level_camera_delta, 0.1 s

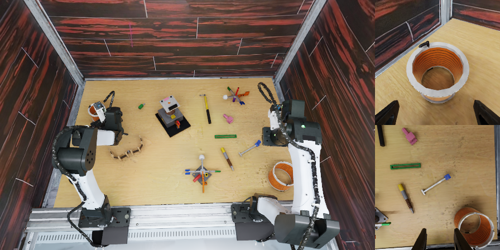R 320 709 354, 1 93 37, 100 0 -3, 31. L -405 875 544, -61 45 65, 75 8 65, 92. Camera 936, 1 86 50, 100 -1 0

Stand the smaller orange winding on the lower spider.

R501499503501500500500 L495496509503499501501
